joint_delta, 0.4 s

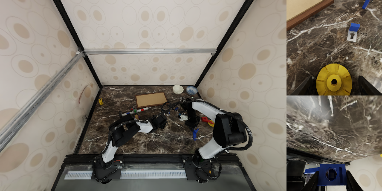R joints 9 98 66 -83 17 -30, 199 -320 97, -37 -33 -87, 67 -75 0, 40. L joints -58 120 63 9 -18 -18, 305 -90 17, 60 -39 -70, -55 -84 0, 78. Camera -55 64 799, 63 -1 -77, -1 -100 0

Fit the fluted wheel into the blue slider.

R500500500500500500460 L499502504495498501487
